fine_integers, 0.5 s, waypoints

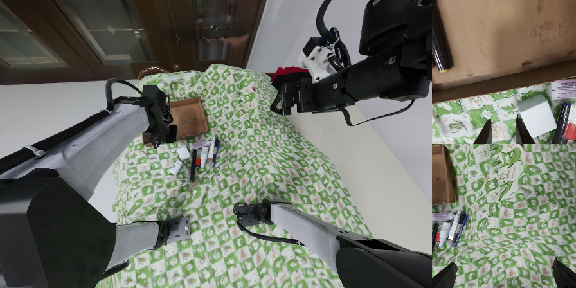R 278 -233 326, 46 1 -89, 0 -100 -1, 92. L 335 148 92, 17 0 -99, -10 -100 -2, 21. Camera 89 17 568, 39 -13 -91, -15 -99 7
27759,-23339,32564,-30423,-30,-7395,9180,33538,14811,9212,-31194,1553,-2607,2112

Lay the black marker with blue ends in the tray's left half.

27767,-23340,32583,-30419,-23,-7409,9180,21986,8175,9842,-31160,2686,-1246,2102
